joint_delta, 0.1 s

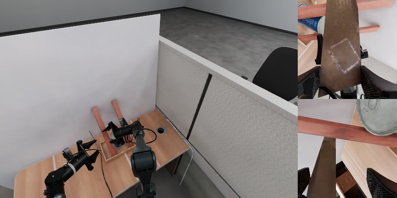R joints -23 90 -57 67 64 4, 360 -79 208, 48 71 -51, -57 -19 -80, 85. L joints 3 62 -44 -74 59 -22, 273 0 289, 55 -77 -34, 52 0 85, 57. Camera -177 -71 973, 63 -36 -69, -49 -87 0

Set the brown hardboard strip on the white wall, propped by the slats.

R445438492323453488501 L495413518640442541459
